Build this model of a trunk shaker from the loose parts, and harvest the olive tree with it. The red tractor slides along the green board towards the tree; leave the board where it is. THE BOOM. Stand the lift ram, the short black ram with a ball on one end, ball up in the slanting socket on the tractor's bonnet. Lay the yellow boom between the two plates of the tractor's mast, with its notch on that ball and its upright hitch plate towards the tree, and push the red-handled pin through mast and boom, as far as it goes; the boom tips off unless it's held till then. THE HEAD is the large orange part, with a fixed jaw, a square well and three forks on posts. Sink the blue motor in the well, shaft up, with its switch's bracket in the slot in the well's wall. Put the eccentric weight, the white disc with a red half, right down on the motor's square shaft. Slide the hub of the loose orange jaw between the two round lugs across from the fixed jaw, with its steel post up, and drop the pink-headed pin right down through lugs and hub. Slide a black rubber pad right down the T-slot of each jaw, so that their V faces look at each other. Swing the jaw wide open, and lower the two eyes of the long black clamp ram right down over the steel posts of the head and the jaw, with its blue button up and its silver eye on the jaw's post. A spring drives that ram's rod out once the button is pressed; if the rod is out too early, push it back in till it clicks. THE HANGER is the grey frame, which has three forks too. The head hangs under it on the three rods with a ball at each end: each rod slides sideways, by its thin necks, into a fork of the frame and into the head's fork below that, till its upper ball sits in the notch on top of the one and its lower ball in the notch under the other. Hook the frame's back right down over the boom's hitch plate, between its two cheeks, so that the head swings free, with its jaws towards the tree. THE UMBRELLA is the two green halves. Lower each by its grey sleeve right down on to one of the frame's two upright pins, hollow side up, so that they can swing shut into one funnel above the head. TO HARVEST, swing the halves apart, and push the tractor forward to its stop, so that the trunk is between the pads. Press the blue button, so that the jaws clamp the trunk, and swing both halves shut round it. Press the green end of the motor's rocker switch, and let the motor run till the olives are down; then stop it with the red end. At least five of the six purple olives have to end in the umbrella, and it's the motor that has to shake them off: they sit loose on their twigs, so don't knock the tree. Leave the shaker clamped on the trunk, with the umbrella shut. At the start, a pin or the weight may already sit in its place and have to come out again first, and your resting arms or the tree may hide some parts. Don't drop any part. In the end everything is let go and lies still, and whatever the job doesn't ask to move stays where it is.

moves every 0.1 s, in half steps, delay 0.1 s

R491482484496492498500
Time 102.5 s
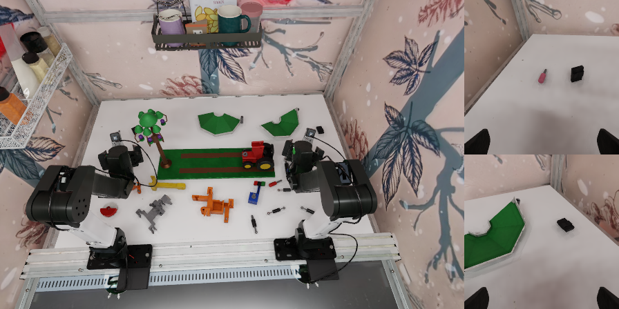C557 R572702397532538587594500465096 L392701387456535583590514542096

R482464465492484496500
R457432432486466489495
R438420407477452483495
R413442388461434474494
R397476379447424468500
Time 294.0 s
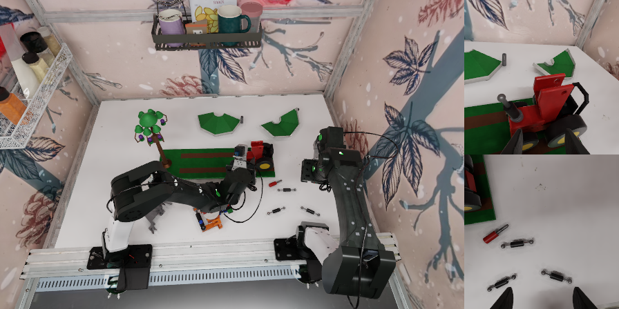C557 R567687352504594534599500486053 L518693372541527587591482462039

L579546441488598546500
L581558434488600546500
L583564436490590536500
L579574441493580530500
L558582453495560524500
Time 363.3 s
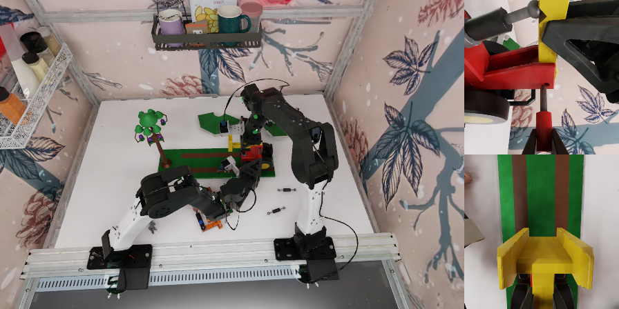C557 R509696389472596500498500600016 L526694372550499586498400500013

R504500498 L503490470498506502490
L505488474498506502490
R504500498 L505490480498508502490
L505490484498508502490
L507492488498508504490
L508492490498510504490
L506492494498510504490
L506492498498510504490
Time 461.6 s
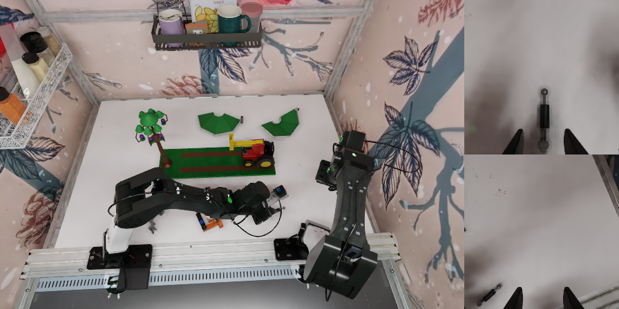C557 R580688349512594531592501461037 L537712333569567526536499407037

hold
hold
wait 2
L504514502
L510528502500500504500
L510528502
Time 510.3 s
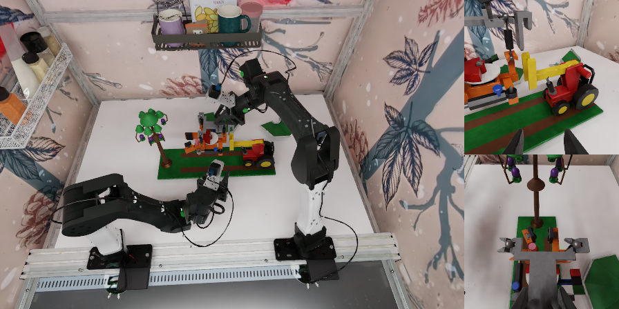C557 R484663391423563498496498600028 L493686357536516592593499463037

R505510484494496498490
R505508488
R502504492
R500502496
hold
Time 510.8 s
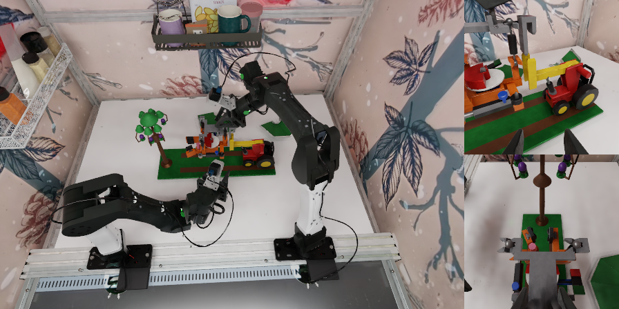C557 R485664389424564495494501600028 L493686357536516592593499463037

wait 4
R500504502
R500506502498500500490
R498510502
R498512502496500500490
R498516504
R498516506496502498490
R496518506
R496520508496500498490
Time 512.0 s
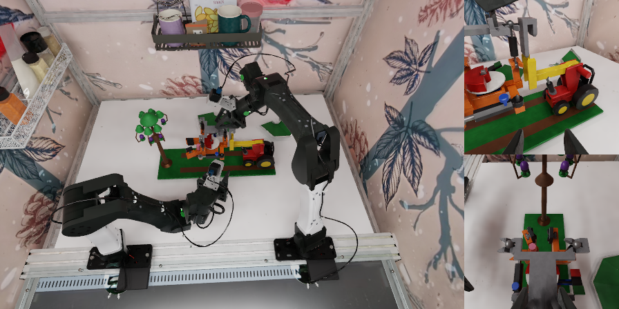C557 R485665388423564494494502600028 L493686357536516592593499463037

R498526508
R498530508
R498536508
R498534508500502500490
R498532506
R498530504500502502490
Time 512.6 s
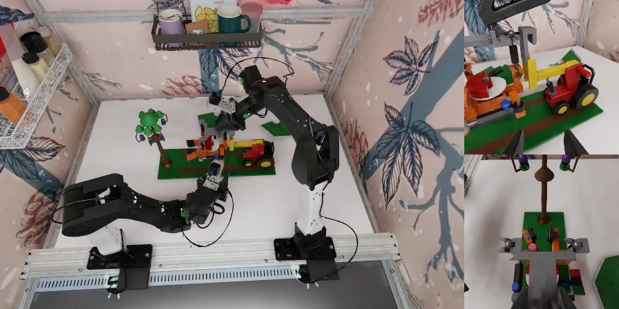C557 R485670389424564494494502600028 L493686357536516592593499463037

R500522504
R500516504
R500512502502502502490
R500510502
R502508502
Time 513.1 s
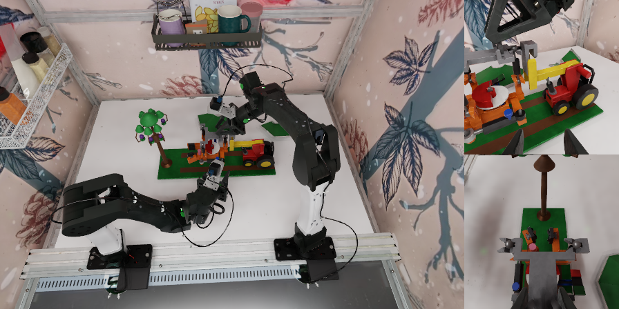C557 R485674389423564495494501600028 L493686357536516592593499463037

R502506502
R504506502
R504506502
R504504502
hold
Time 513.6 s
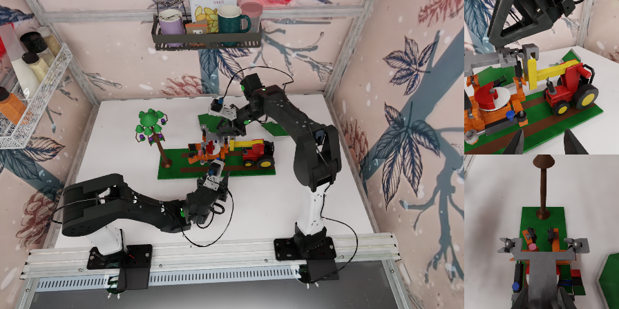C557 R485675389423564495494501600028 L493686357536516592593499463037

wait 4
R502502502
R502504504
R502506504
R502508504
R502512504498500498490
R502514506
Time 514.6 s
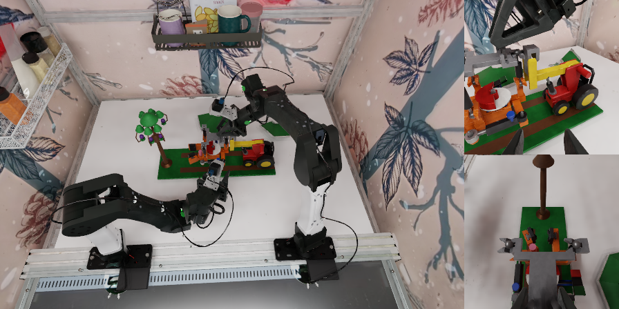C557 R486675389423563495495501600028 L493686357536516592593499463037

R502516506496500498490
R500518506
R500522506494500498490
R500524506494502496490
R500528506494500496490
R500530506492500496490
R500530506492500496490
R500530506492502496490
R500530506492502496490
R500530506492500496490
R500530506494500496490
R500526506494500496490
R502514504
R502506502
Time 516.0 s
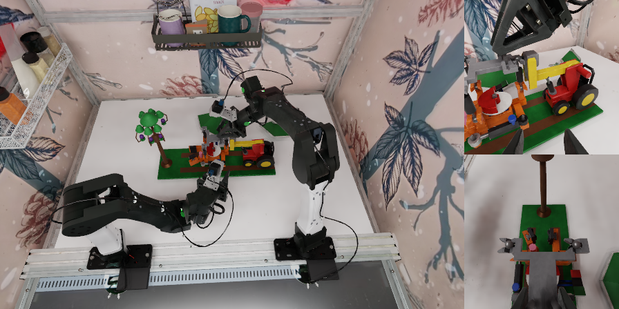C557 R486678389423563493494504600028 L493686357536516592593499463037

R502506502
R502506502
R502504500
R502504500
R502504500
R502504500
R502504502
R502504500
R502504500
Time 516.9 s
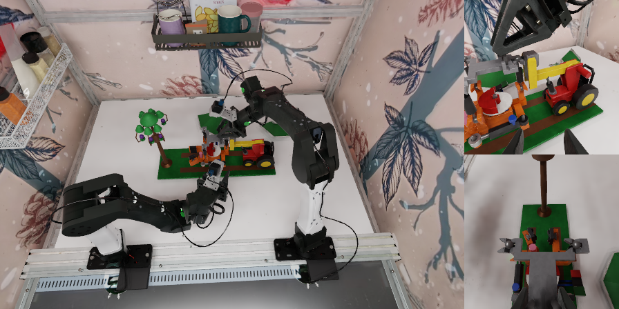C557 R486678389423563493494504600028 L493686357536516592593499463037

R502504500
R502508502
R502510502
R502514502
R502518502
R502522502
R502524502
R502524502
R502524502
R502524502
R502524502
R502524502
R504522502
R506520502500502494490
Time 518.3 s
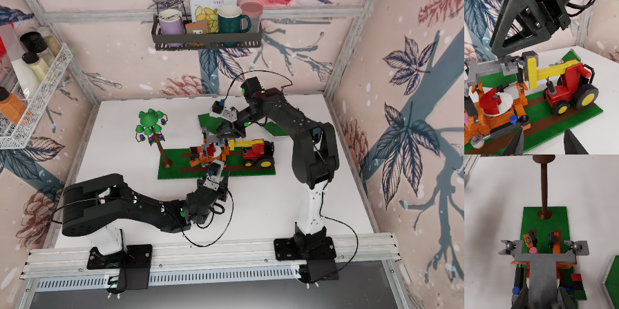C557 R485678389421561492493505600028 L493686357536516592593499463037

R506520502500502492490
R506520502500502492490
R506520502500502492490
R506520500500502492490
R506520502500502490490
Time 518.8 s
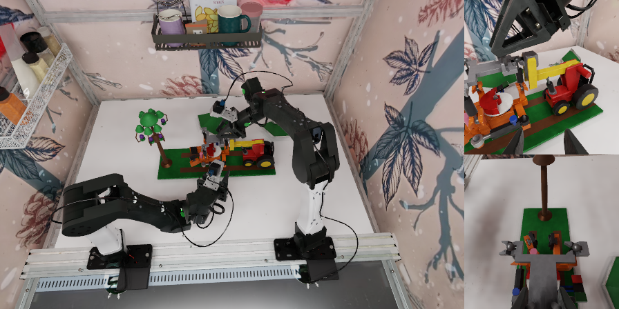C557 R485678389420560492493505600028 L493686357536516592593499463037

R506520502500502490490
R506520502502502490490
R506520502500502490490
R506524502500504492490
R508528502500504492490
R508532502500502494490
R508534502500502494490
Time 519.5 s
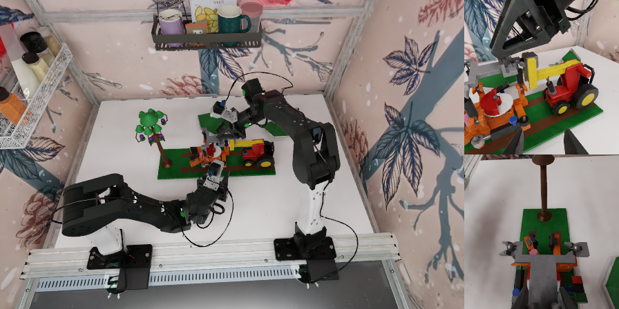C557 R485680389420559492493504600028 L493686357536516592593499463037

R508524502500502494490
R508524502500502492490
R510524502500502490490
R510524502500502490490
R510524502500502490490
R510524502500502490490
R510524502500502490490
R510524502500502490490
R510524502500502490490
R510524502500502490490
R510524502500502490490
R510524502500502490490
R510524502500502490490
R508520502500502492490
R506514502500502494490
R502510502
R502506502500500498490
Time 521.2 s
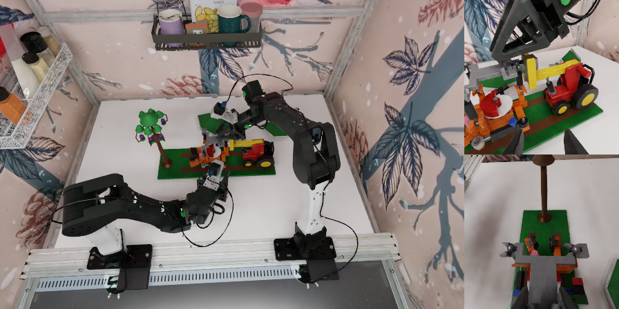C557 R485680389419558492493504600028 L493686357536516592593499463037

R502506502500500498515
R502506502500500496515
R502506500500500496511
R504502496
R504498494
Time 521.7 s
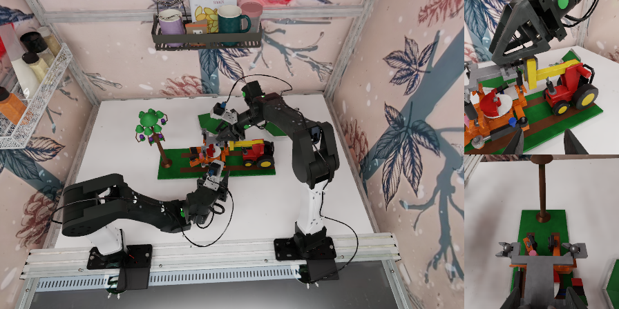C557 R484681390418557492493503600041 L493686357536516592593499463037

R504498494
R504498494
R504498494
R508490494500502498500
R512480497504502498500
R520464499
R528448499506504500500
R536428502506504500500
R536412500510502504500
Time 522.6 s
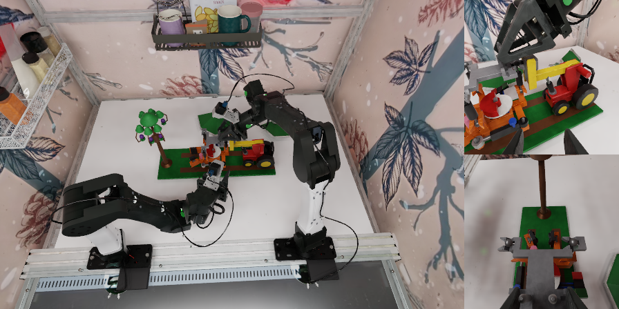C557 R487680390420559492495506600041 L493686357536516592593499463037

R533402516508518504500
R535406528504538502500
R532426549500562500500
R527440571498582498500
R526464587494594498500
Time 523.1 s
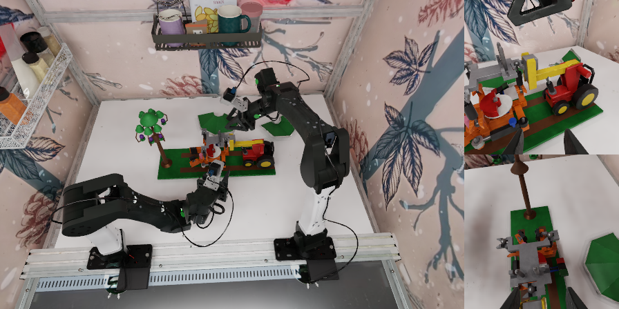C557 R495668396422562511519506598041 L493686357536516592593499463037

R525476601494602498500
R525486605496606498500
R523490603498608500500
R527502607502608500495
R533518612502610500495
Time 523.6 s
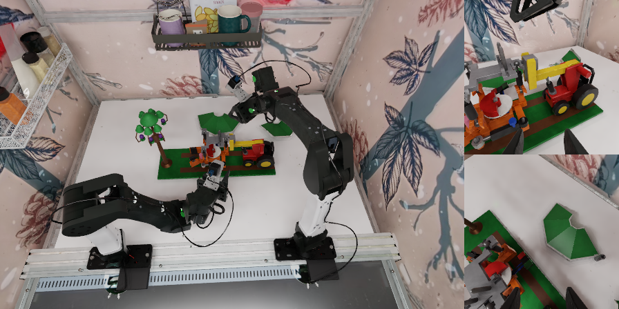C557 R501671412447570547572508569040 L493686357536516592593499463037

R535556618502610498500
R537582622502610498500
R533596618506602500500
R533598614512594501500
R526584597516574503500
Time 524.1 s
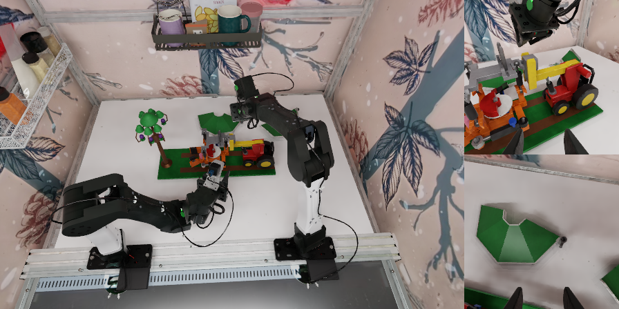C557 R508692427484579560598503521037 L493686357536516592593499463037

R518568583520558505500
R507538564522542507500
R499516558522532509500
R494490548522520509500
R490476538520514509500
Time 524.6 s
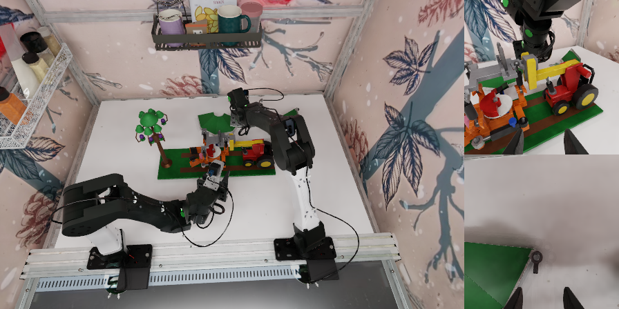C557 R513712436506579561600500491037 L493686357536516592593499463037

R491470530518508507500
R489470528518506507500
R489472526516506507500
R489474526516506505500
R489478522514504505500
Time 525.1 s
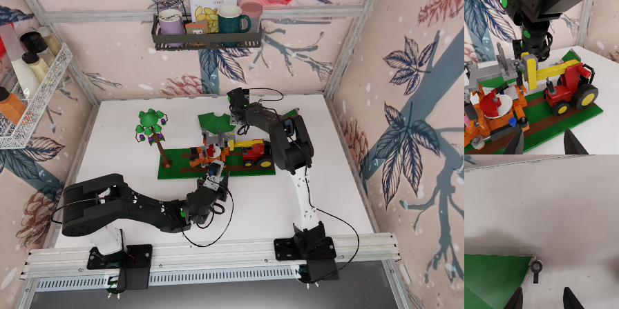C557 R513710438506577564599502488037 L493686357536516592593499463037

R489486514510502502500
R492498506
R496502500
R498504498
R500504498
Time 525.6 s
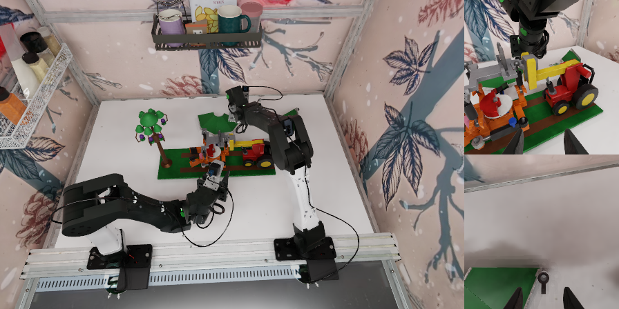C557 R511708441506573568599504487037 L493686357536516592593499463037

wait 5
R500514502496500498500
R500528508494500498500
R500528506494500498500
R504534502494500496500
R506528500494502498500
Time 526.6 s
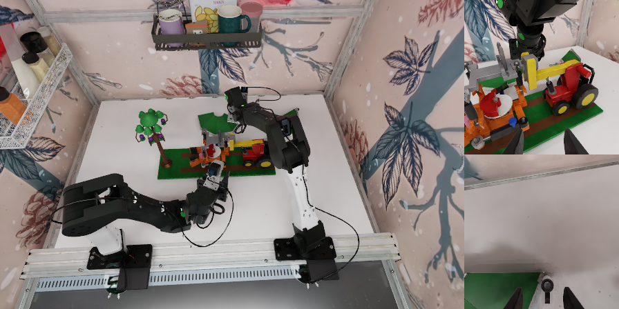C557 R511712442507574566599503487037 L493686357536516592593499463037

R506524504
R506516504
R508514504
R508512506498502498500
R508516508
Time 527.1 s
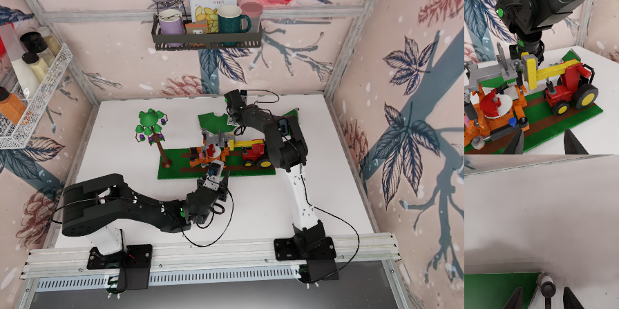C557 R510715442507576565599502487037 L493686357536516592593499463037

R510518510
R510518506
R510510506
R510502508
R510496508
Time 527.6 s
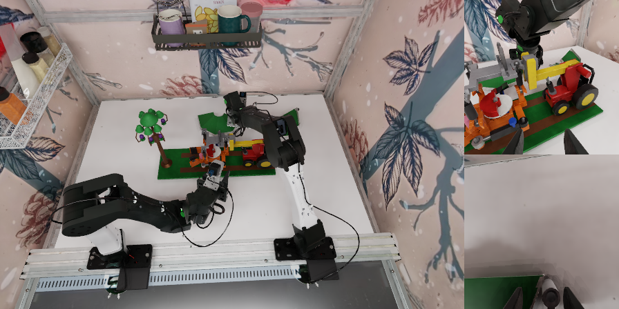C557 R510719443508576564599501487037 L493686357536516592593499463037

R510496508
R510498506
R510498506
R510498506
R508500504
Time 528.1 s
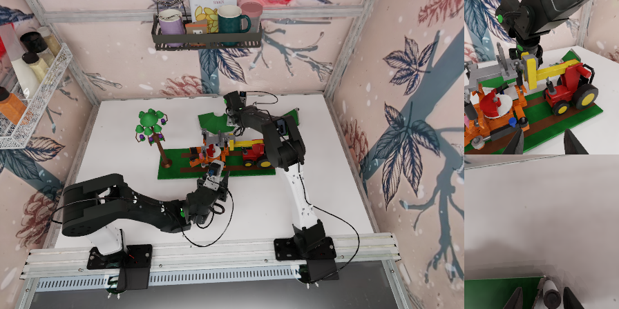C557 R510718443508576565599501487037 L493686357536516592593499463037

R506500502
R504500502
hold
hold
hold
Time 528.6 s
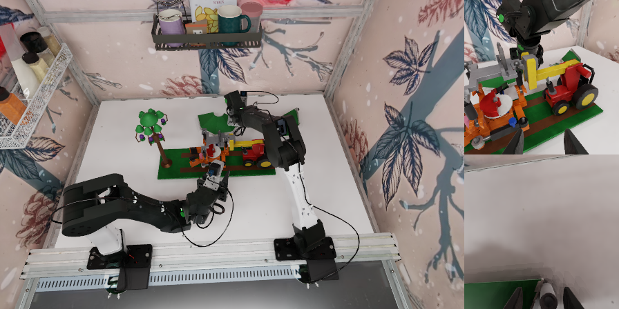C557 R511718443508576565599501486037 L493686357536516592593499463037

R500502500498500500469
R500500498498500500469
R500500498498500500486
R500502496498500500495
R500502496498500500495
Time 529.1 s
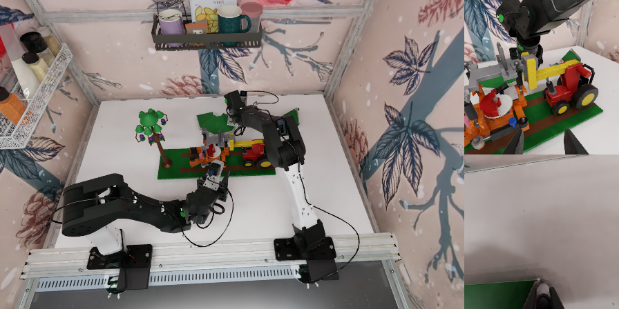C557 R511718444508576565599501486012 L493686357536516592593499463037

R500502496498500500495
R500502496
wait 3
R500486496
R500470496
R502456498
R500442500
R498446502
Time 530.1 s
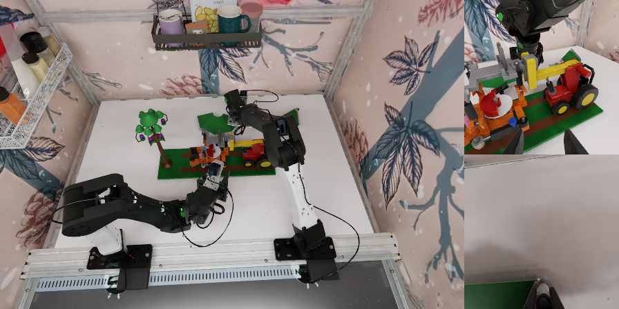C557 R511717443510578562599499486012 L493686357536516592593499463037

R498450506506500502490
R498454508508500504490
R496454510510500504490
R496454510510500504490
R496454510510500504490
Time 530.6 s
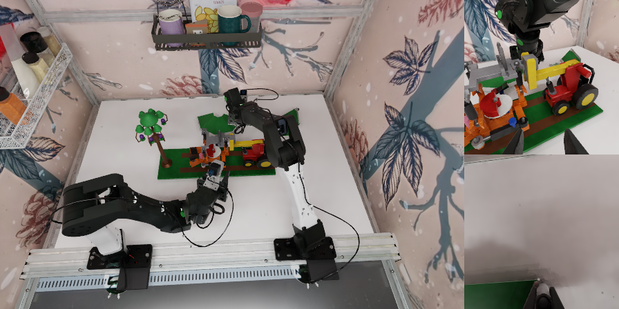C557 R512716442510579561599498486012 L493686357536516592593499463037

R496454510510500504490
R496456510510500504490
R496466510508500504490
R498482508
R498498504
R498508500
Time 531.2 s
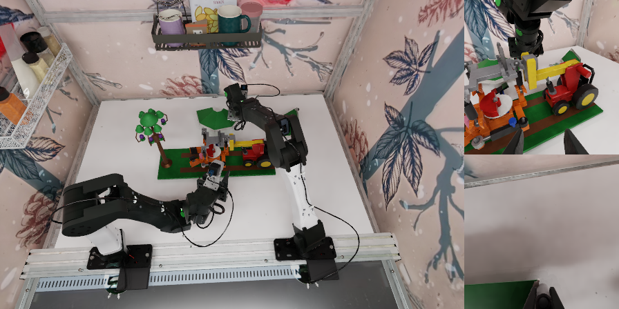C557 R511710443509576564599500486012 L493686357536516592593499463037

R498508500
R500508500
R500508500
R500508500
R498508500
R500508498
R500510498
R500510498
R502490492502498500490 L488476497482502491500
R505472484504496500490 L476450495467504480500
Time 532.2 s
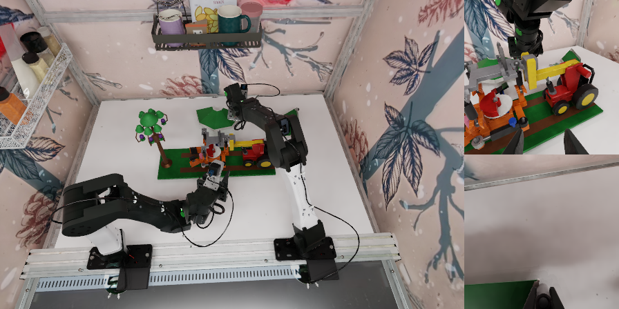C557 R511710444508576565599501486012 L493687356537517591593499463037

R507436470510492500490 L464424494455506472500
R508390466520488503490 L462412496447506466500
R505356468528486505490 L460436494441508471500
R503346472530486507490 L460460488435510479500
R501358470530484505490 L459468482433512481495
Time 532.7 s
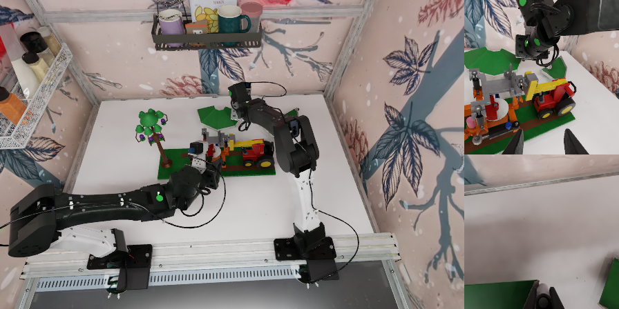C557 R514693437505570572599503490012 L486666357546530584587467464037

R502378462526482503490 L459462478433514479495
R500390454524478501490 L457454474435514477495
R496390450526476499490 L457446472435514475500
R492384448528472499490 L459442468437514473500
R488380447532470499490 L459438466437514471500
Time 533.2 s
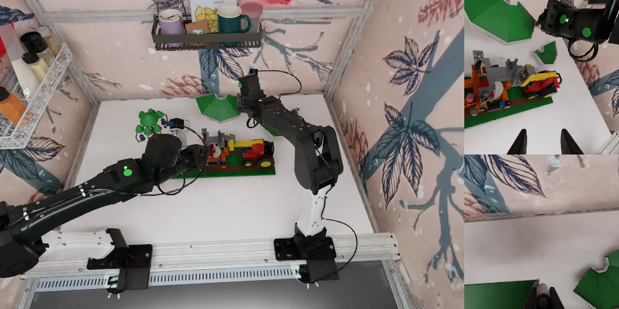C557 R517673430497559581600505500012 L479655357555547569579444475031

R484380445534466498490 L462436460439516471500
R483384441536464498490 L462432460441516471500
R479388435538462496490 L466432458443516471500
R477392431542458494490 L468436461443516473500
R473394427546456490490 L468438459445518476494
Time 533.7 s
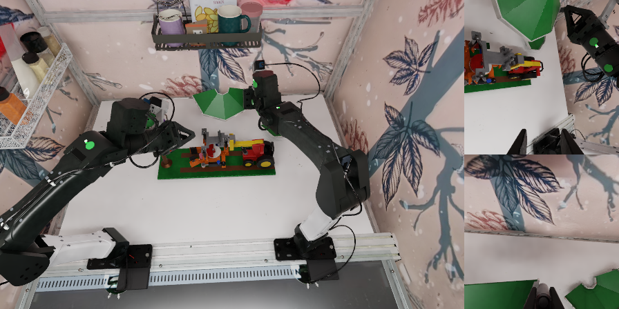C557 R518650418483541590598502518012 L470639356567554551566425493031

R469394425551452488490 L466434458447516476494
R466396418559450485490 L466430454451516476500
R462398412563448483490 L466428452453516476500
R460404404571446479490 L480454455465514482500
R456406400579446478490 L492480458474512489500
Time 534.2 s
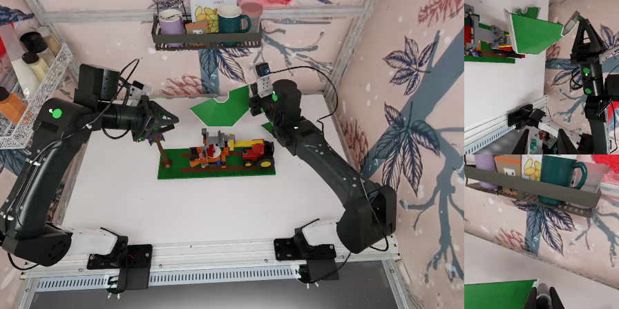C557 R515630401458512590588482543012 L462622356577554534553416514026

R453416396585446476490 L500500462484512495500
R453424392591448474490 L499496474492508498500
R449434390595452474490 L501492482498506498500
R449442386599456474490 L501490488502506498500
R447452386603460477490 L500490490
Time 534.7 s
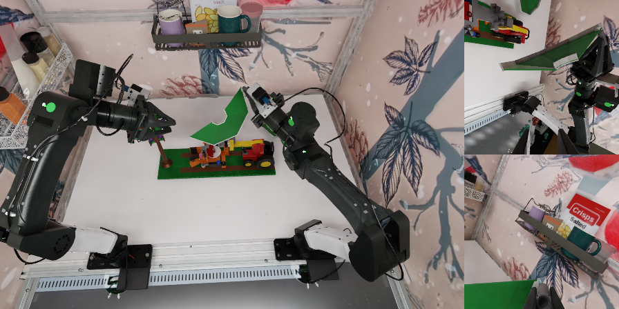C557 R507620382433479571569446549012 L462623351579556526553417518026

R443460379605462477490 L500492494
R437472377607464479490 L498494498
R435482377607466481490
R427502385605468481490
R423518388601472481490
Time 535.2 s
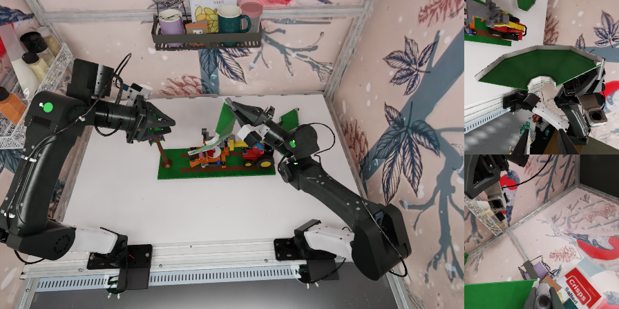C557 R496616363417458536552418524012 L462622350580555525552416516026

R417530396591472480490
R412538404579472480490
R417542428557474477490
R422538448539478476490
R437524467525484479490
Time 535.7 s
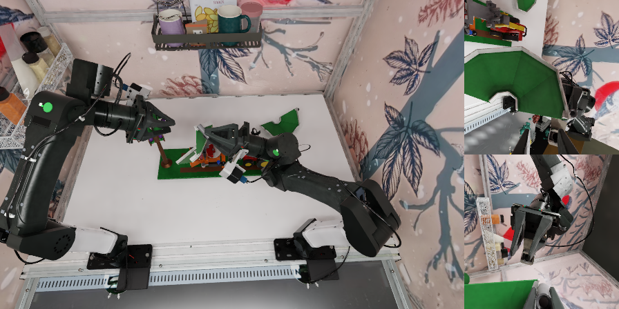C557 R479622344407462496538408490012 L462622350580555525552416516026

R447526480513486481490
R462528494505492484490
R474526501501496486490
R482520503498498490490
R486512501498498494490
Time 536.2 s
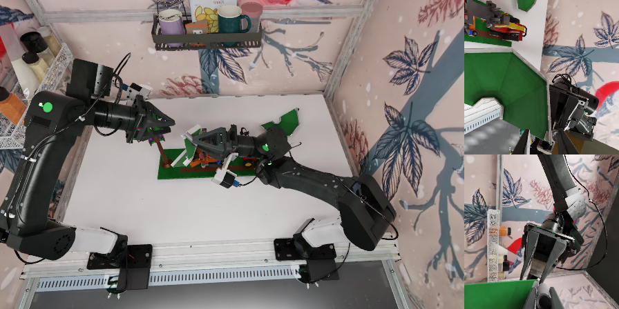C557 R474625341406469489532407485012 L462622351580555525552416516026

R488508501
R488508499
R488508501
R492506502
R496504502
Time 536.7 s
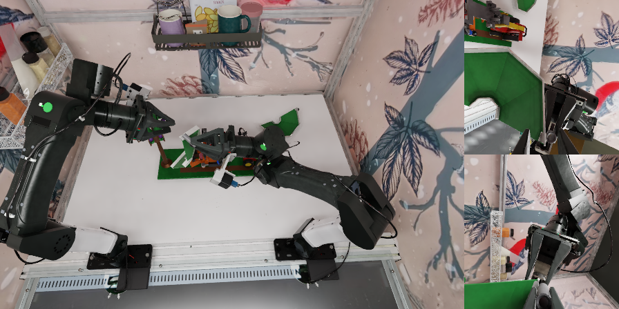C557 R473625341405470488531406486012 L462622351580555525552416516026

hold
hold
hold
L514512509498496498500
L527522515498494498500
L537532522496492496500
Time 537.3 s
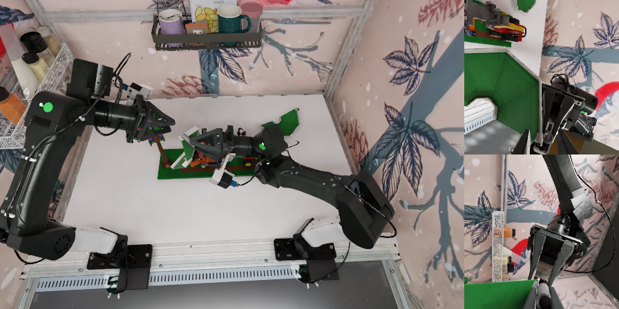C557 R472626341405471488531406487012 L463623352580555526552416517026

L539528522498492496500
L529514519500490496500
L523506517504492496500
L521504513504494496500
L520508509502494498500
